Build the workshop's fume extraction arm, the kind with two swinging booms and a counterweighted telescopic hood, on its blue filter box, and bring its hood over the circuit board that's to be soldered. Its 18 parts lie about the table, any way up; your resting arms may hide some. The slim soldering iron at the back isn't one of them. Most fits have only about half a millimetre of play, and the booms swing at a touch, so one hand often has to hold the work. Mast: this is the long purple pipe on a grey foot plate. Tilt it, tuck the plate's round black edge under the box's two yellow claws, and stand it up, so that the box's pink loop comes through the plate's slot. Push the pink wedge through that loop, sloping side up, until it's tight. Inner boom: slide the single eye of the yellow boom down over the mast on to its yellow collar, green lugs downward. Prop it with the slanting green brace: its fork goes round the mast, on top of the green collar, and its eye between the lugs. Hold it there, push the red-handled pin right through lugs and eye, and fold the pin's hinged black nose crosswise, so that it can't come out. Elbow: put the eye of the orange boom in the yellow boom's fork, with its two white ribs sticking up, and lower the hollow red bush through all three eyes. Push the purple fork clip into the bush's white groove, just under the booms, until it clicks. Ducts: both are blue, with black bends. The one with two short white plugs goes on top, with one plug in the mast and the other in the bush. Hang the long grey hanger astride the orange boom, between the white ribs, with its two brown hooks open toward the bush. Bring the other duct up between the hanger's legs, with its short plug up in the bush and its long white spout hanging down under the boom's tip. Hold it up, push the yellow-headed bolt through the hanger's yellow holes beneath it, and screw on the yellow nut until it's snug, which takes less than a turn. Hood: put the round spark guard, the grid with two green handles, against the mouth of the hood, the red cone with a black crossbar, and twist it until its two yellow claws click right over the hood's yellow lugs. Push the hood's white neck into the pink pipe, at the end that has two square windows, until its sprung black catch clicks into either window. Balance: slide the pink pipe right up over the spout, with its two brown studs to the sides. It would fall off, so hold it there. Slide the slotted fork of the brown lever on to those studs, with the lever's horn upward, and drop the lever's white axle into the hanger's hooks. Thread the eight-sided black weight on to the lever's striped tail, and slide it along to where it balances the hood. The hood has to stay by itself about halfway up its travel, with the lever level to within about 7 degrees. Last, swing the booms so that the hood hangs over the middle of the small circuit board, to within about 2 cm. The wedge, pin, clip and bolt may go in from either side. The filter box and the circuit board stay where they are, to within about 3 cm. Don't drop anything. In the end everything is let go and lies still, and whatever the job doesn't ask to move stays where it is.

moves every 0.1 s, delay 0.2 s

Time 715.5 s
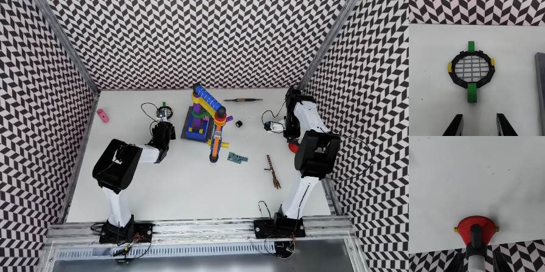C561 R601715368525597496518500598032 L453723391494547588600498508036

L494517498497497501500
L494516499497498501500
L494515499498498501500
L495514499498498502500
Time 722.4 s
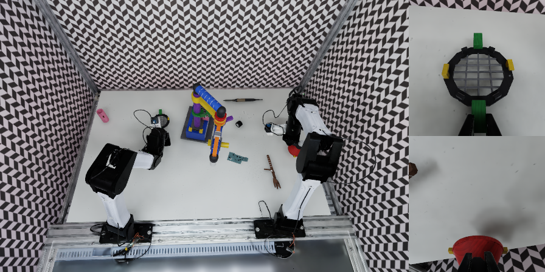C561 R598715359518598488538505592014 L448725381495550586599493510014

R481481488502514503490 L510463480510499491490
R481482488502515503490 L512467476509498491490
R478481487502517504490 L514471466508499491490
R482483489502514503490 L510473476507498492490
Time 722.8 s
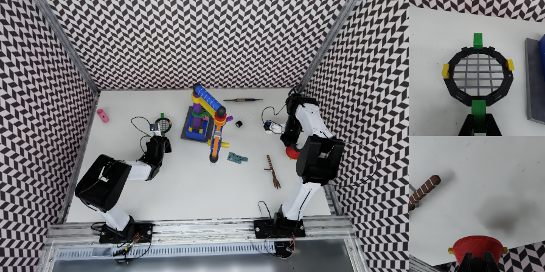C561 R595711356514598486548506587014 L451720372500547588599488507014

R481484488502514503490 L509479477505497493490
R481485488501515503490 L511486474503496494490
R478484487501517504490 L514492464500497495490
R482486488501514504490 L509492473500496496490
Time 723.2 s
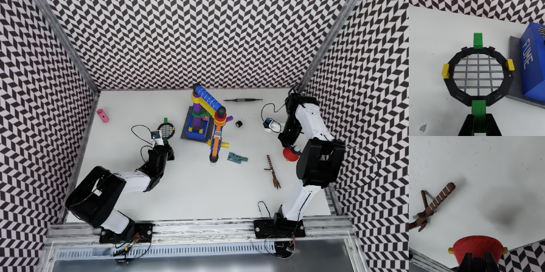C561 R590708353509598485561507579014 L457717361504544590598482504014

R481487488501515504490 L506494475500495498490
R481487488501516503490 L508498473499495499490
R478487487500517504490 L511503466498496501490
R481489488500514503490 L507500474498496500490
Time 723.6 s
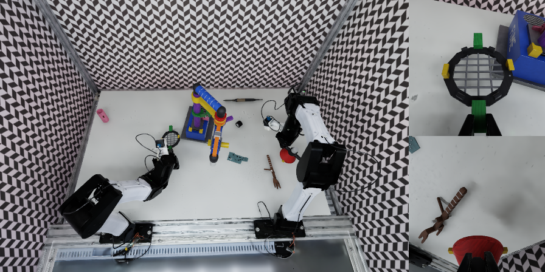C561 R586705351504599485571508570014 L464718351506547588598481503014

R482489487500514503490 L505499475499495502490
R482489487500515503490 L507499473500495504490
R479488487500517504490 L513500467500496507490
R482490489500514503490 L509497477501496505490
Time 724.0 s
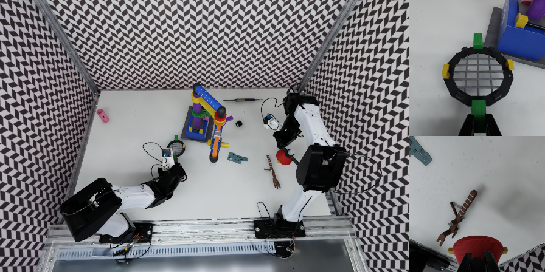C561 R582702348500599484579510560014 L469722340507551586599484502014

R482490489500515503490 L511493481503495506490
R482490489499516504490 L515491480505496507490
R480489489499517504490 L523490475506498509490
R483491490500514503490 L516489482506497507490
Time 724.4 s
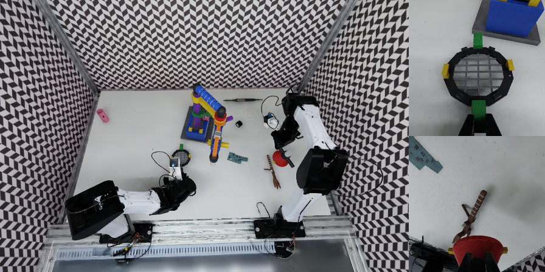C561 R578700346495599485587512549014 L476724330506553584600491499014

R482490491500514503490 L515487486507496506490
R481490490500516503490 L518485485508497506490
R480489490500517504490 L527483482509499507490
R483491491500514503490 L520483486508499505490
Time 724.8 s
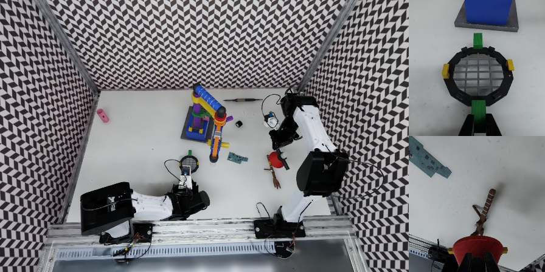C561 R575698345491598485592514536014 L485724323505552585600499495014

R483491491500515503490 L518482489509498504490
R482492491500516503490 L520482489509498503490
R480491491500517503490 L530482487509499503490
R484492493500514503490 L524482489508499502490
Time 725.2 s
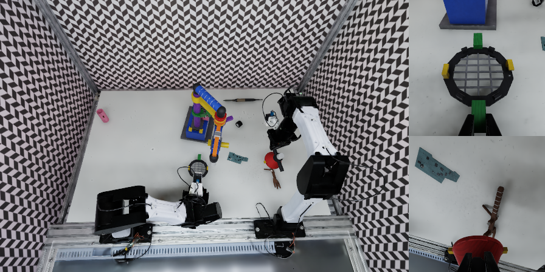C561 R571696343487598486596516523014 L495723317505549587600504492014

R484491493500515503490 L523482491508498501490
R483492493500516503490 L524483491507498501490
R480491492500517504490 L533483488507499500490
R483492493501514503490 L525483491507499500490
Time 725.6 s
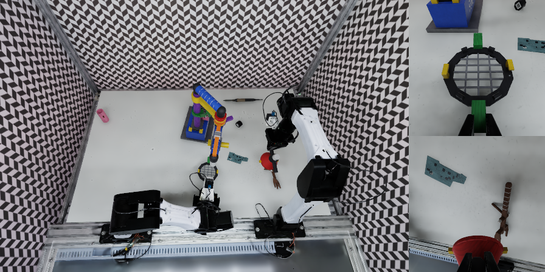C561 R568695342484598487598517512014 L504722314506546589599504491014

R483493494501515503490 L525483493506498499490
R482495494500516503490 L526485495505498499490
R480495495500517504490 L536485493505498497490
R483495497501514503490 L526485494505499498490
